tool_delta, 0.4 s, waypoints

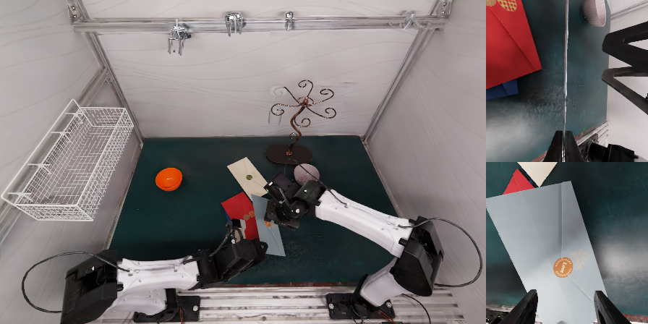R 102 743 360, -24 95 22, 94 28 -21, 56. L 62 771 279, 64 56 53, 62 -78 8, 2. Camera 883, -1 77 64, 100 1 0

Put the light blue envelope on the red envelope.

R564435557497520449507 L545456506513538476498
